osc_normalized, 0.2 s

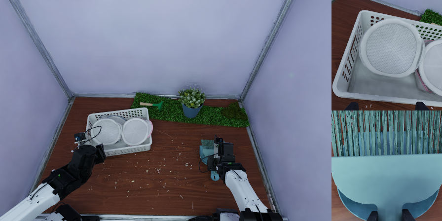R 269 -316 58, 51 -3 -86, -6 -100 0, 27. L 272 241 173, 85 11 -52, 23 -95 18, 59. Camera -107 -77 907, 63 1 -77, 2 -100 0

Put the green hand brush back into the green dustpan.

[-0.012, 0.005, -0.042, -0.001, 0.021, -0.001, 0.65, 0.000, 0.000, 0.000, 0.000, 0.000, 0.000, -0.26]
